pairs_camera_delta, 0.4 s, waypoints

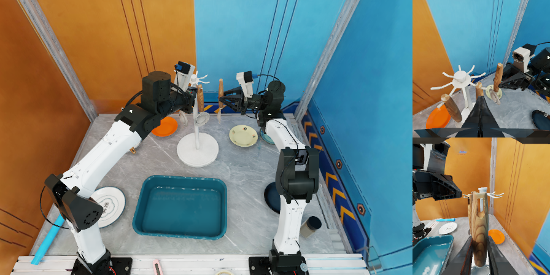R 62 -150 791, -99 -15 5, 15 -74 65, 23. L -39 -157 717, 55 -45 70, 82 43 -37, 0. Camera 868, 0 -64 -77

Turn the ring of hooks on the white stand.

R: grip=-5 | L: position x=+1 y=+2 z=+6 rotation rx=-1.0 ry=-0.4 rz=+1.0
